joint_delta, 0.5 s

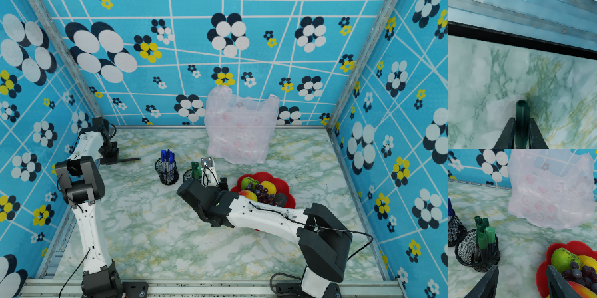R joints 61 98 71 -23 52 34, 320 -5 195, 88 -3 -48, 3 -99 13, 50. L joints 15 145 126 -57 -4 -84, 523 463 24, 22 14 -97, 96 16 24, 13. Camera -112 -46 885, 63 1 -77, 1 -100 -1

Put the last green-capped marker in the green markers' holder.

R224217416291136282520 L392195285629492392487
